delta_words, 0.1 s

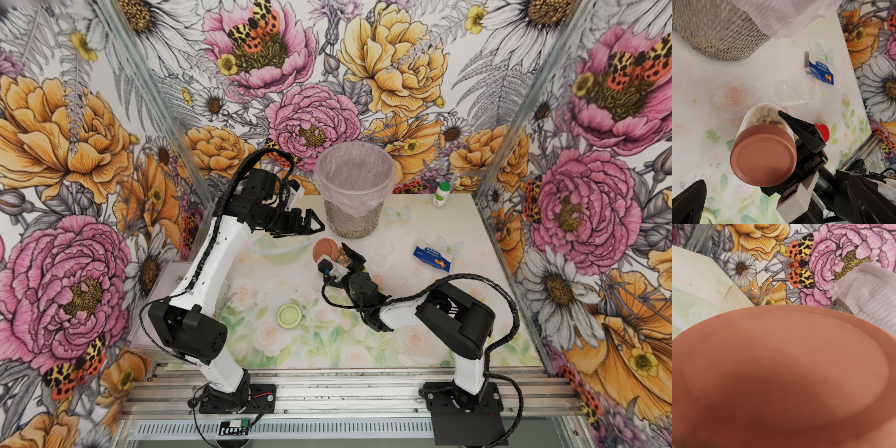R -10 759 474, -42 9 90, 68 -63 38, 84. L -84 617 472, 64 71 29, 76 -55 -34, 95. Camera 909, -1 78 62, 100 1 0

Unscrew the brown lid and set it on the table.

R right 10 up 44 away 1 tipaway 6 tipright 4 close 16 L right 0 tipaway 0 open 1
